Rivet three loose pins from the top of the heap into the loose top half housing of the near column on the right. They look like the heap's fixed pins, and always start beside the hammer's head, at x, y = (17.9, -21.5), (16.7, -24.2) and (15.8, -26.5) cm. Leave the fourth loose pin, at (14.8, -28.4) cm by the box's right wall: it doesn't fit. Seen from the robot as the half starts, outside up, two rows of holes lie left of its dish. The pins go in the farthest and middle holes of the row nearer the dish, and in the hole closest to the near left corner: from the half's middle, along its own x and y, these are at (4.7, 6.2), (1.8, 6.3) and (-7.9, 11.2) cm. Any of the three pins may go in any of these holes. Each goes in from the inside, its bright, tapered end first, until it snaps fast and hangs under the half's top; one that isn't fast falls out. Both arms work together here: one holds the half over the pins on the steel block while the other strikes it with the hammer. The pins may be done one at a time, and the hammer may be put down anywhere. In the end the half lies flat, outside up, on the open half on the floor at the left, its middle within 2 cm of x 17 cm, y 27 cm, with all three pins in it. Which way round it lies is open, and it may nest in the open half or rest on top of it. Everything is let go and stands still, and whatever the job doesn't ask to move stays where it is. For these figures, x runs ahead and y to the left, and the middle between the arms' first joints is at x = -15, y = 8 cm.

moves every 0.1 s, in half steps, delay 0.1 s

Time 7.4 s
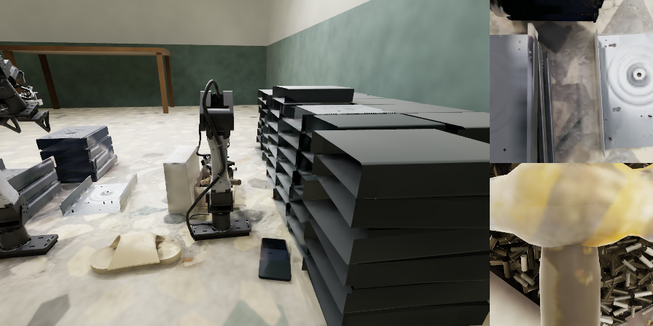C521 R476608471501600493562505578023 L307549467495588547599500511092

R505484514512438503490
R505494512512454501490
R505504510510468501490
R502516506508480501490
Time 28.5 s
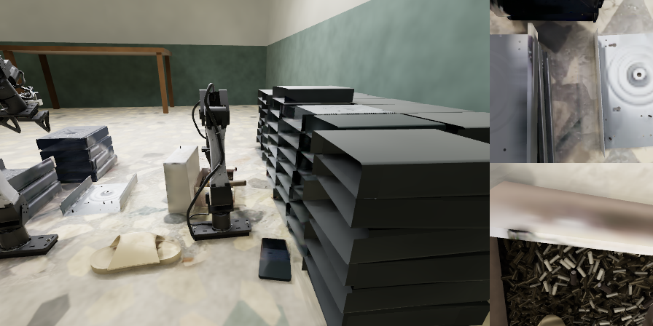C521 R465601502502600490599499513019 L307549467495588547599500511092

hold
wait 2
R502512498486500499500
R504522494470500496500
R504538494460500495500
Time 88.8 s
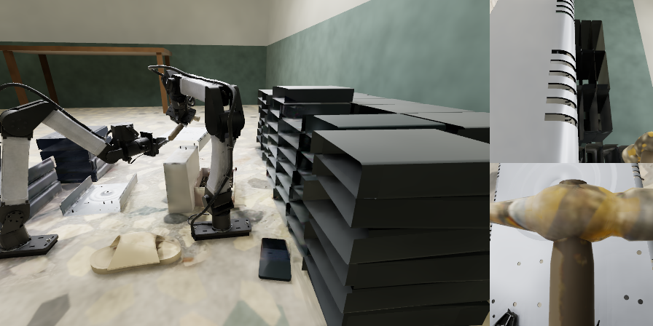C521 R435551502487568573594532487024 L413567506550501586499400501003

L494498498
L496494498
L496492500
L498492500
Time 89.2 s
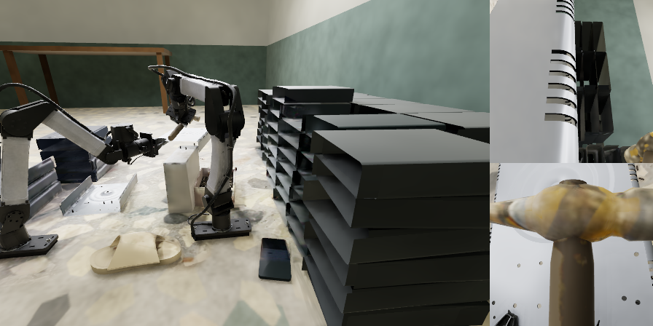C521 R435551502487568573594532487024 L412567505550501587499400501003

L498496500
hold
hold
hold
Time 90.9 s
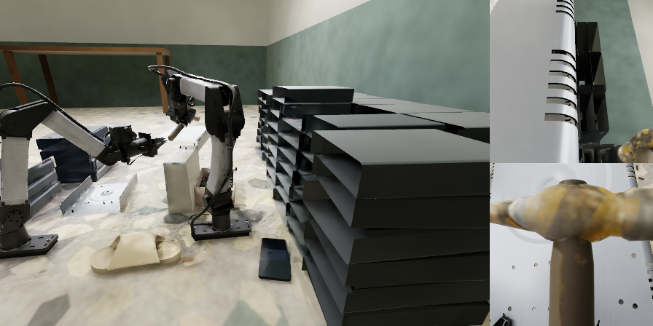C521 R435551502487568573594532487024 L412567505550498587498400499003

L502526504
L502530504
L502534506
L504534506
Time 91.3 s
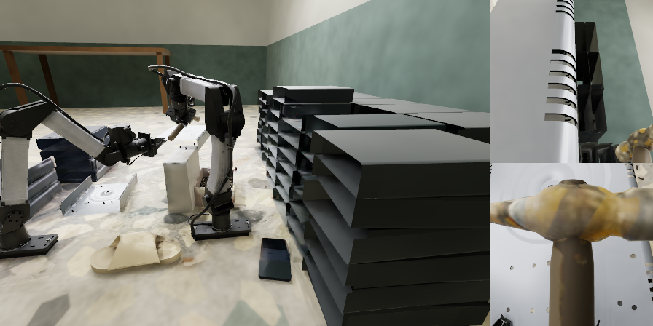C521 R435551502487568573594532487024 L411566504550497587497400498003

L504534506494500504497
L504534506494500504497
L504534506494500504497
L504536506494500504497
L504534506494500504497
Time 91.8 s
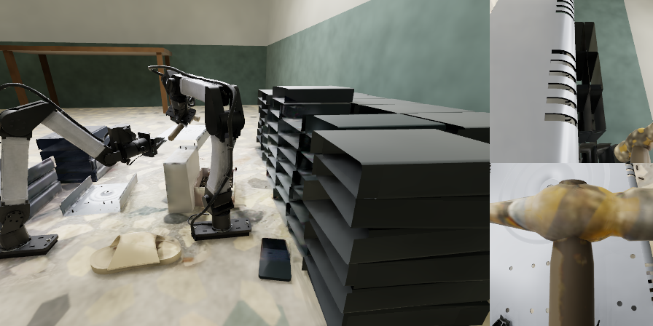C521 R435551502487568573594532487024 L412567505550497587497400498003

L504530506494500504497
L502520504
L500508502
hold
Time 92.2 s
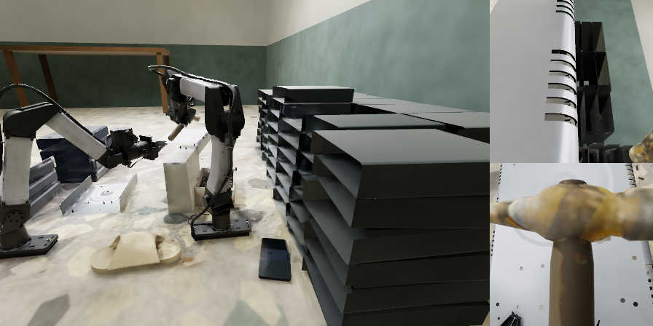C521 R435551502487568573594532487024 L412570505550499587499400500003

hold
R498494502494500533490
R494490504491500565490
R498474496488498587490
R499454480487492597490
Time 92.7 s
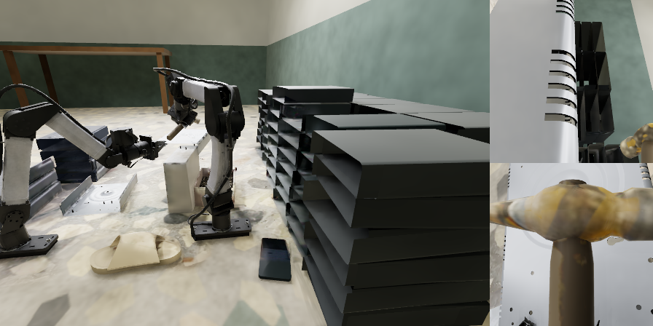C521 R435552505470564571580557483024 L412570505550499587499400500003

R491434467489484599490
R487428455491476597490
R486426441491466591490
R487426429492460587490
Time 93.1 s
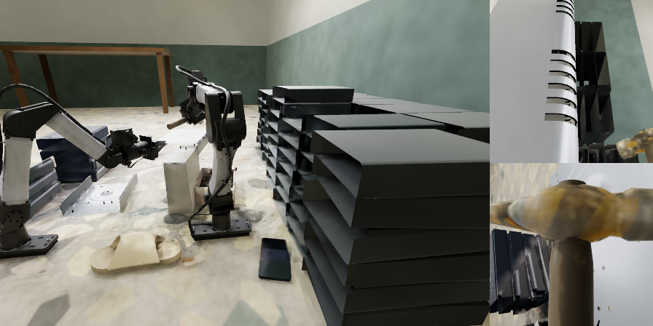C521 R438544504446546571551585483024 L412570505550499587499400500003

R492424414494452579490
R495424400495446573490
R488442415496454550490
R479464433494464531490
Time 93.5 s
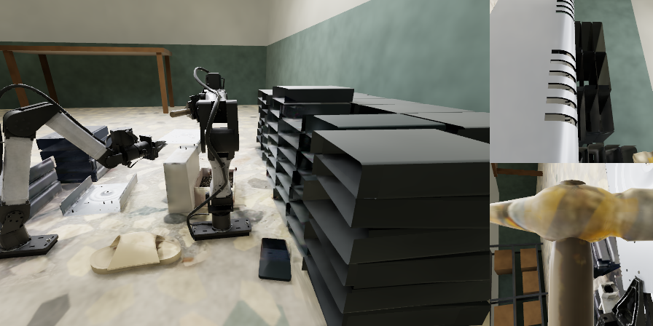C521 R441534496425522562519597488024 L412570505550499587499400500003

R479480455495474516490
R488486473499482508490
R494612478502488506490
R497736480504490504490
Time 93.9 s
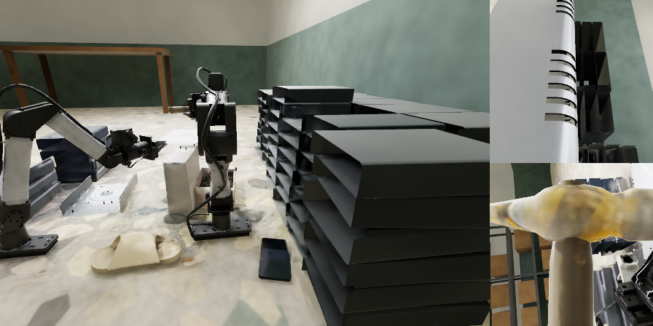C521 R438541492418513556513599496024 L412570505550499587499400500003

R499722482488492501490
R499632488478496500490
R500428496492498501490 L500494500
R502332496488498501490 L500490500
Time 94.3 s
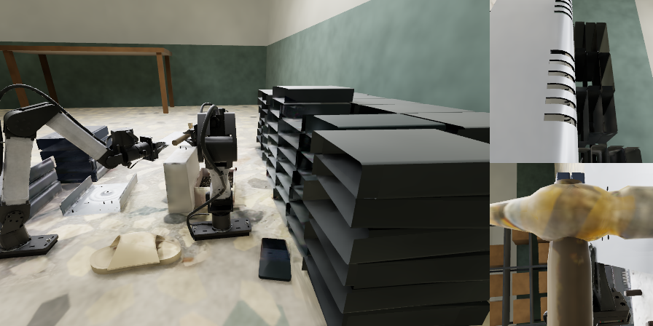C521 R438559490417518553515598489024 L412572505550501587499400502003

R496334500500498498490 L500490500
R491362511523498492490 L500492500
R479440510518498477490 L500490500
R467490514509500461490 L500492500
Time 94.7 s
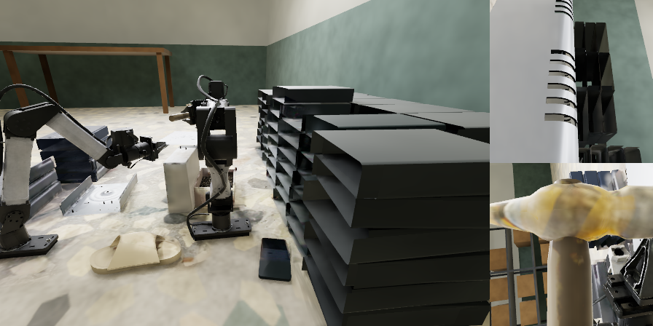C521 R437540490418523553517597485024 L412571505550501587499400502003

R459496511520496440490 L500492500
R460488507533490427490 L500492500
R468488496544480415490 L500494500
R477494492547474406490 L500494500
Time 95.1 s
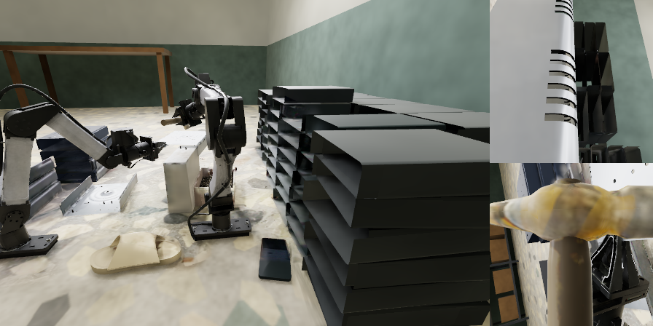C521 R428545487427551545550585486024 L412571505550501587500400501003

R489500487547468408490 L500494500
R499498488548464412490 L500494500
R510498493543470429490 L500494500
R512500499536474443490 L500494500
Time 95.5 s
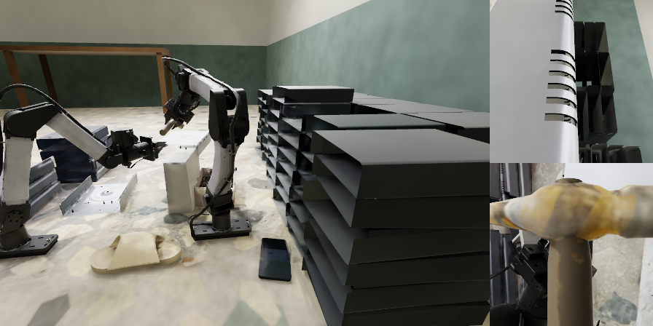C521 R426549481446574541583555511024 L412571505550501587500400501003

R511494507527484464490 L500494500
R509488511518490479490 L500494500
R505482510513496491490 L500494500
R502480506510496495490 L500494500
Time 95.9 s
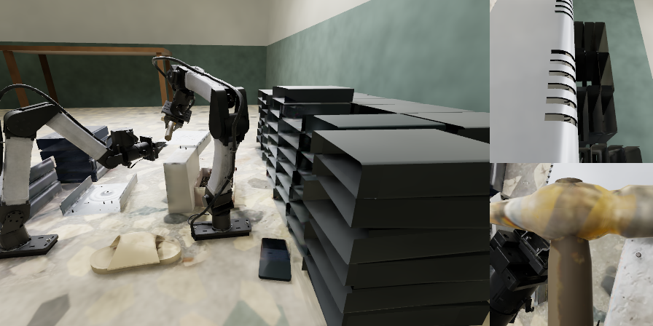C521 R427550481454577544589541520024 L412571505550501587500400501003

R500480504508496497490 L500496500
R498478504508496497490 L500496500
R498482502506498500490 L500496500
R498492502 L500496500
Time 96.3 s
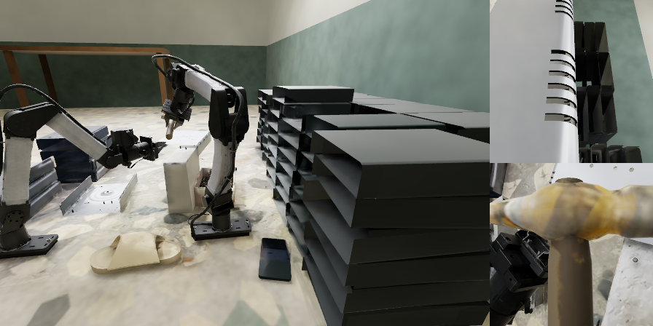C521 R427548482454576545589540523024 L412571505550501587500400501003

L500496500
L500496500
L500496500
L500496500
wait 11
L500482500
L500468500
L500454500
L500444500
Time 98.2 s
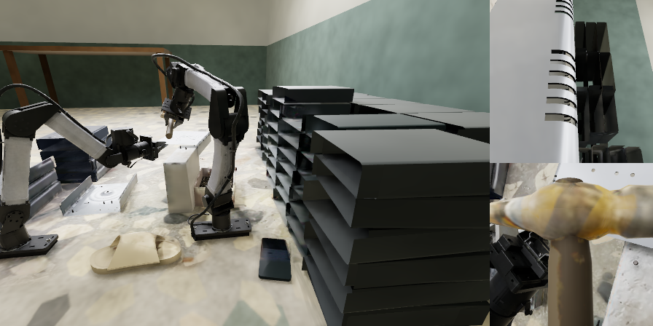C521 R427548482454576546589540523024 L412570505550503587501400502003

L504440498506502496497
L504444496506502496497
L509458485504508498497
L516470477502512498497
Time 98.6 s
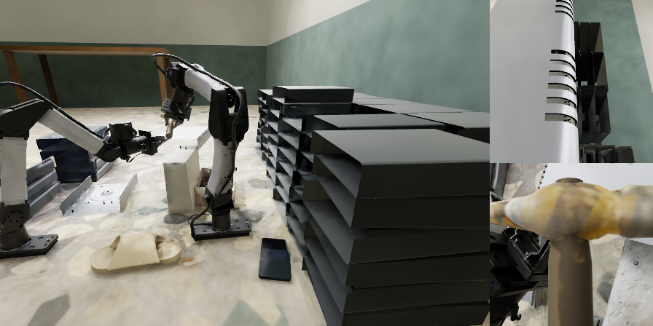C521 R427548482454576546589540523024 L412564505550500587499400501003

L527480462502522500497
L536488447500528500497
L545498434500536502497
L548510424498540502497
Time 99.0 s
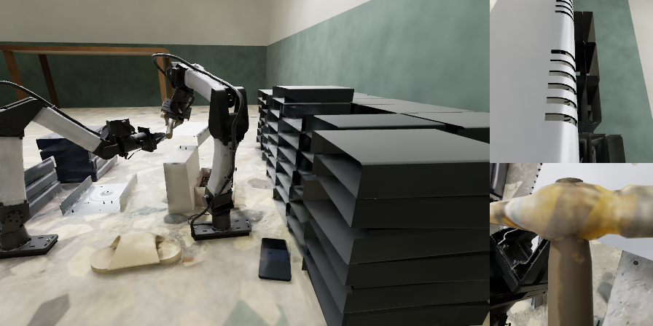C521 R427548482454576546589540523024 L415559501557497582497400498003

L548526422496540506497
L545532424494538506497
L532526441494530504497
L524522446496526504497
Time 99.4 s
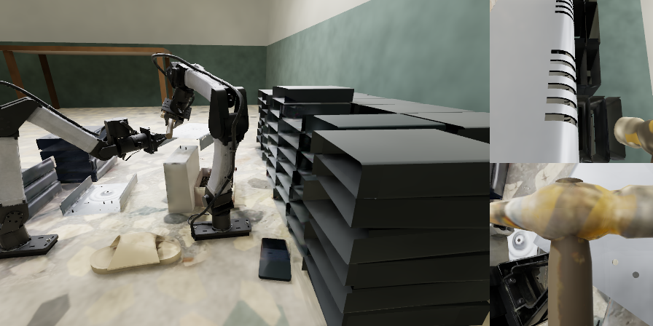C521 R427548482454576546589540523024 L422560492570498571498400500003

L518520450498522502497
L515522457498518502497
L513526459496516504497
L509530463496514504497
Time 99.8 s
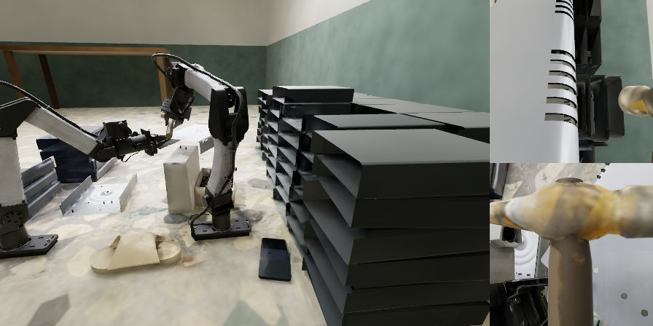C521 R427548482454576546589540523024 L424561487575497566497400499003

L506528467496512504497
L504530472496510502497
L502532474496508502497
L500530478496506504497
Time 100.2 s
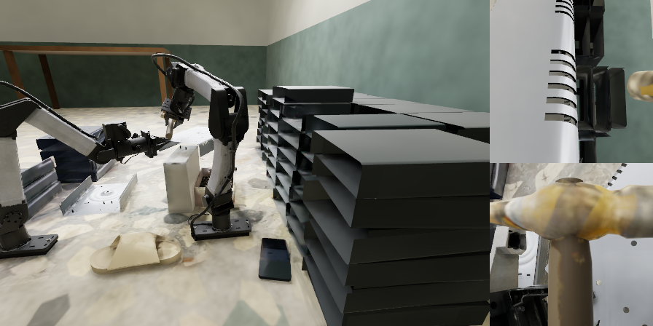C521 R427548482454576546589540523024 L424562485577497564496400499003

L503536480496506504497
L503540482496506504497
L503538482494506506497
L505542484493506509497
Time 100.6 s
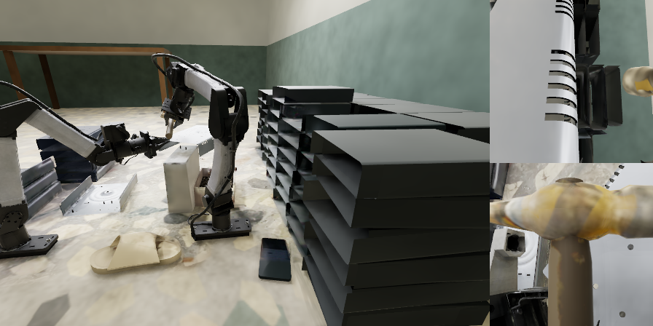C521 R427548482454576546589540523024 L424561485577495563495400498003

L505544486493504509497
L505544486493504509497
L505544486493504509497
L503544486493504509497
L503536490494504506497
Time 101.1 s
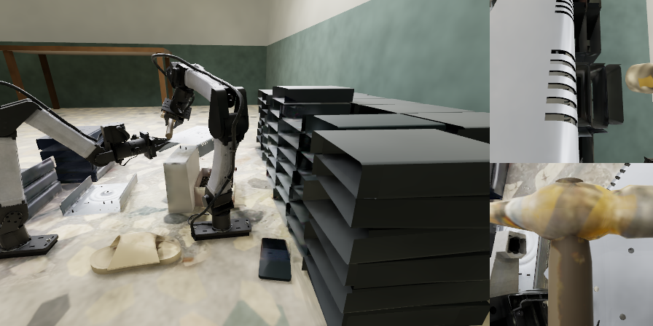C521 R427548482454576546589540523024 L424564483578497563496400499003

L504524494496504504497
L504516498
L504514500
L502514500
